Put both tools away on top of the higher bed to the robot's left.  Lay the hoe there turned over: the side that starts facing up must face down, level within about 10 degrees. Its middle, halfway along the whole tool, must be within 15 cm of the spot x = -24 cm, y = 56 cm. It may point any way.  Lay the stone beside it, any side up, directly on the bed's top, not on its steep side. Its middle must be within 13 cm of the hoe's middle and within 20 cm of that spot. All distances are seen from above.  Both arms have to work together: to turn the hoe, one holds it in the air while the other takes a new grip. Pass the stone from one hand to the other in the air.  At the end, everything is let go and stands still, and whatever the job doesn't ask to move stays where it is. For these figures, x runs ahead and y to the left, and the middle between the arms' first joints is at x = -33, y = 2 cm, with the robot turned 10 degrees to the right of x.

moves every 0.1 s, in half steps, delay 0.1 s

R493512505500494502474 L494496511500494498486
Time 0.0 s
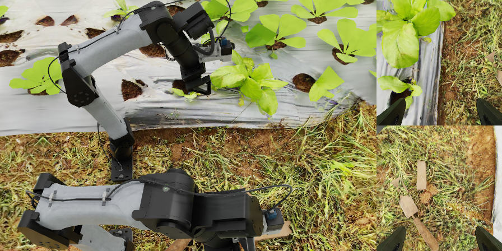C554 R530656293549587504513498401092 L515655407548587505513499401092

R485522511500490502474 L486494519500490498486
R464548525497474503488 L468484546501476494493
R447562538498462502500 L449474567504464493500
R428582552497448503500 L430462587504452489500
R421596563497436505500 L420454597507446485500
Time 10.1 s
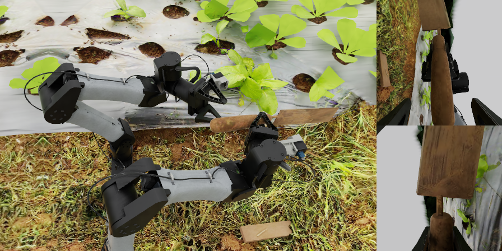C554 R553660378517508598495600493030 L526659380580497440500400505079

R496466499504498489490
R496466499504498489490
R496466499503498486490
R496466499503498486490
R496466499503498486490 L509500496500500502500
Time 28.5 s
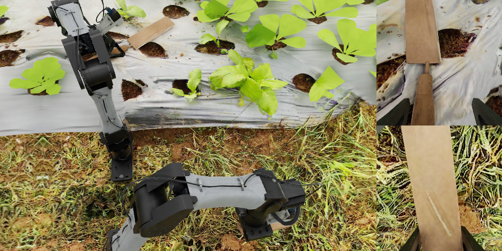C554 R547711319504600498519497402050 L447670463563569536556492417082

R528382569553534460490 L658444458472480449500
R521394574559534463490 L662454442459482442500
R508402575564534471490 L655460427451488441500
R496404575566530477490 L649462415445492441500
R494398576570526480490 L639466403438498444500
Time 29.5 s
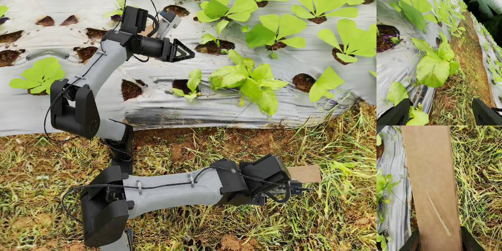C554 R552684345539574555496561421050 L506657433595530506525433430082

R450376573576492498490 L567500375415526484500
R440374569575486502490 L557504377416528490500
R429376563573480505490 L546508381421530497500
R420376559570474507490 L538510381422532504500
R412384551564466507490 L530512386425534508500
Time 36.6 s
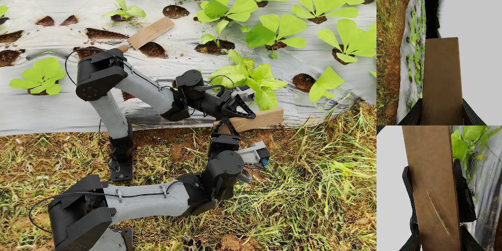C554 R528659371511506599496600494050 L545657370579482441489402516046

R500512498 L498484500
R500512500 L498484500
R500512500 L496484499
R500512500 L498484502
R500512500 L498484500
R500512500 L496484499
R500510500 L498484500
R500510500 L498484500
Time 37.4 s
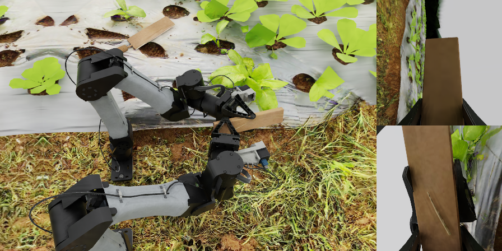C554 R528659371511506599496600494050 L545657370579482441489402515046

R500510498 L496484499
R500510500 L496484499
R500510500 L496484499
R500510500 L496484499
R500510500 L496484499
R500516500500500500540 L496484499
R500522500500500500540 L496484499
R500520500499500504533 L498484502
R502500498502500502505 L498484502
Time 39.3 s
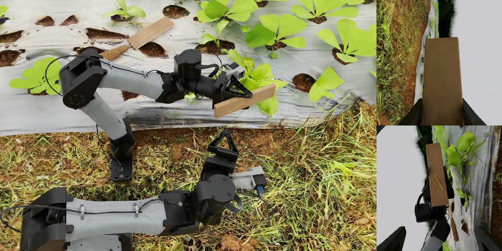C554 R526656353524509597492599493092 L544657391592499460497400497046

R502438472504512493500 L461472645575462495490
R504444480504510491500 L454470648578466500490
R505450485504508491500 L442472649578470506490
R505454487504508493500 L432474647578474508490
R505454487504508493500 L421478641577478514490
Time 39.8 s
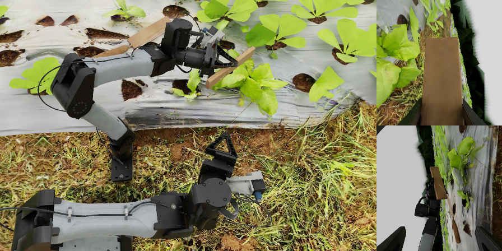C554 R525653350527509596491599493092 L535655423598518492514408464046

R505454487504508493500 L416484635573484520490
R505454487504508493500 L407494631568488527490
R505454487504508493500 L401502630565492530490
R503460488503506495500 L393506620560496533490
R502478492 L388504615558500535490
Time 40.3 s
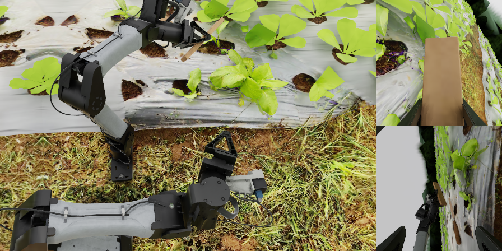C554 R525649349529507596495600494092 L514654453591536521541429443046

R503492497 L379506605554504536490
R505498497 L374508600551508538490
R505498497 L366512590547510541490
R505498497 L361514585543512540490
R504498499 L355518577538514541490
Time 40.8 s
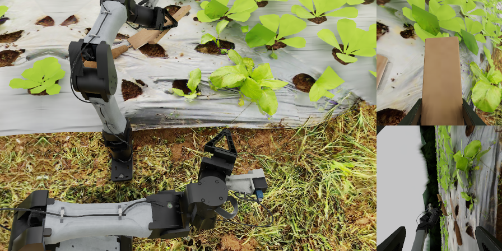C554 R525648349530506595495600495092 L486656474576553537562456435046

R502498498 L350522570536514540490
L346526559532518542490
L342528548528520541490
L349534537525522536490
L356542531522522533490
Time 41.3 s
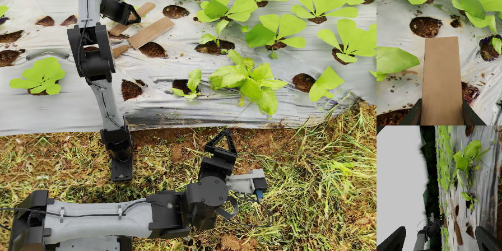C554 R525647349530506595495600495092 L453660487560567544570482431046

L383560520517522526490
L407574515514522521490
L443584506507518514490
L467594503504516509490
L489600494496512501490
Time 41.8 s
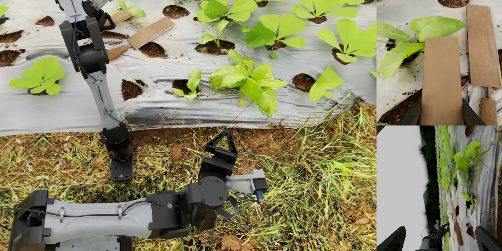C554 R526647349530506595494600495092 L430671491548574547567504426046

L498598489492510498490
L500578490491506496490
L504564489491506496490
L506552491493506494490
L508546491493506492490
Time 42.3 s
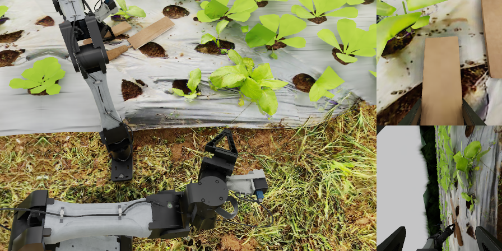C554 R526647349530506595494600495092 L428681491545578544566504425046

L508540491493506492490
L508536491494506491490
L510534492496506491490
L512532492496506489490
L512532492496506489490
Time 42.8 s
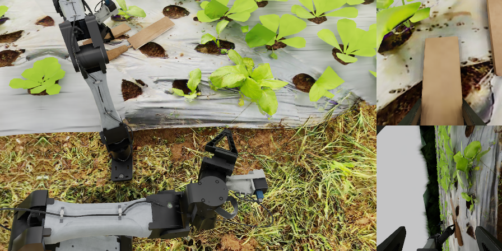C554 R526647349530506595494600495092 L428683491544578544566505425046

L512530490496506489490
L512528490496506489490
L512528490494506489490
L512528490496506489490
L512528492496506489490
L512528490496506489490
L512528490496506489490
L512528490496506489490
L512528490496506489490
L512528490496506489490
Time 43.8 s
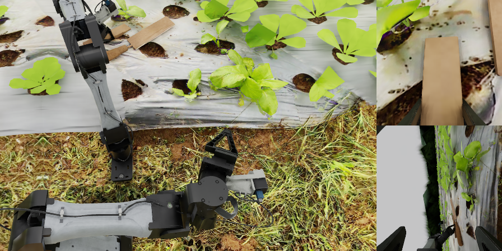C554 R526647349530506595494600495092 L428683491544578544566505425046

L510528490494506491490
L506526489493504494490
L506526491493504494490
L504526489491502494490
L504526489491502494490
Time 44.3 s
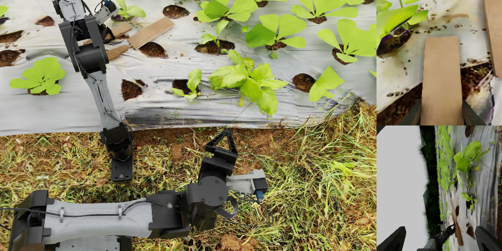C554 R526647349530506595494600495092 L429683491547576545565505424046

L506526491491502494490
L506526489491502494490
L506526491491502494490
L504526491491502494490
L504526491491502494490
L504526491491502494523
L506526489491502494523
L506526491491502494520
L504528491491502496500
L502528490490502498500
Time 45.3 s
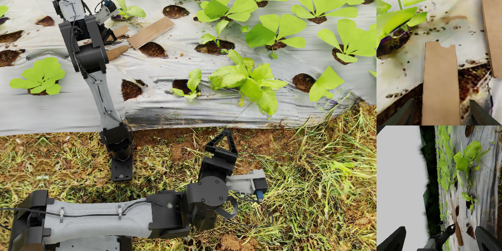C554 R526647349530506595494600495092 L429683491548576545565504424067

L502528490490502498500
L500518490490500498500
L500510490490500498500
L500480490498500500500
L500452490503500503500
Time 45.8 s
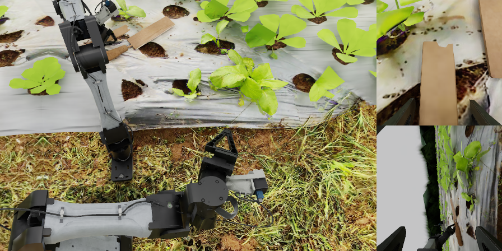C554 R526647349530506595494600495092 L430683490549576543564502424067

L498422491515500507500
L498394489525500509500
L501396488527502510500
L501402488527502510500
L500434492519500506500
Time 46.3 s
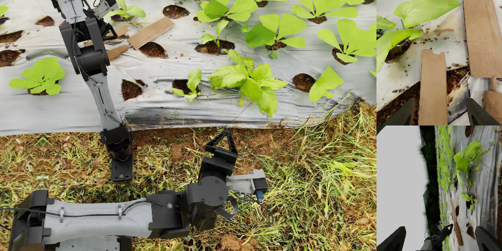C554 R526647349530506595494600495092 L431673488548575546564507423067

L497458493512500503500
L497470495508498502500
L497472497508498502500
L497472497508498502500
L497472495508498502500
L497472495508498502500
L497472495508498502500
L495472495508498502500
L497472495508498502500
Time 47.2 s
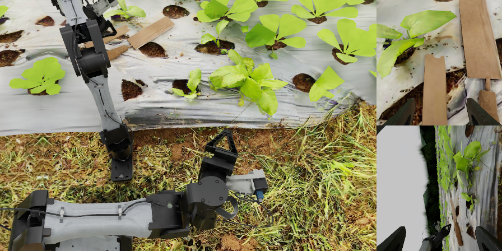C554 R526647349530506595494600495092 L431670487547574549563510423067

L497476497506500501500
L496480499
L496482499
L496482499
L496484499
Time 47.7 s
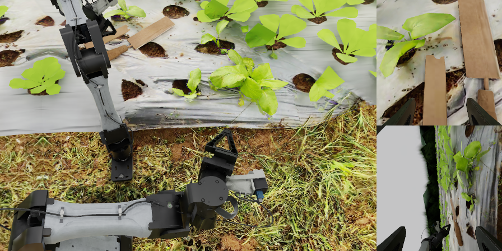C554 R526647349530506595494600495092 L431668487547573550563511424067

L496484499
L496484499
L496484499
L496484499
L498484500
L500488500
L500492500
L500494500
L500494500
L500494500
L500496498
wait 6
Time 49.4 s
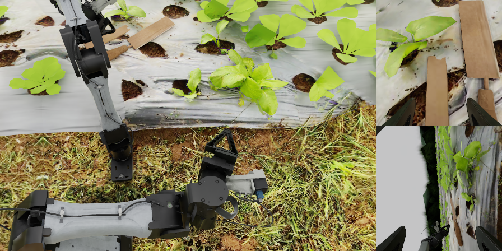C554 R526647349530506595494600495092 L431667487546573551563513424067

hold
hold
hold
hold
hold
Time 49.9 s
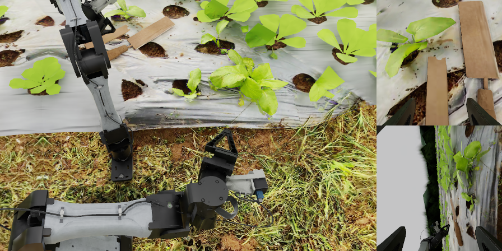C554 R526647349530506595494600495092 L431666487546572551563513424067

hold
hold
hold
hold
hold
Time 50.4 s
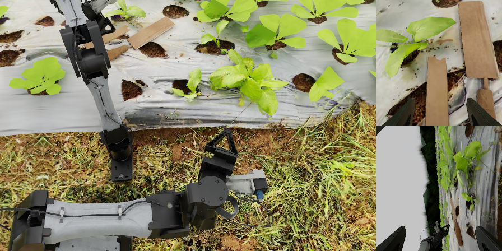C554 R526647349530506595494600495092 L431666487546572551563513424067

hold
hold
hold
hold
hold
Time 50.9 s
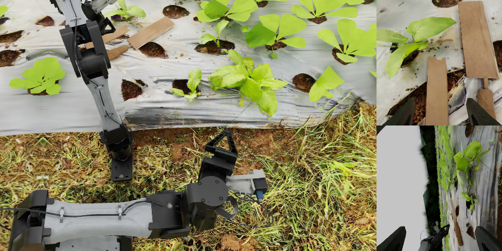C554 R526647349530506595494600495092 L431666487546572551563513424067

done
